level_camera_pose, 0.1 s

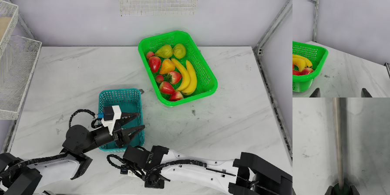R 34 781 96, 0 100 0, 7 0 100, 20. L -21 594 235, 92 -7 37, 35 -19 -92, 45. Camera 799, 1 88 48, 100 -1 0
R508695274500600500507500600020 L495649309592493537535481408045

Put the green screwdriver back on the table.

R509696274501600499507501600000 L495649309593493537535481408046
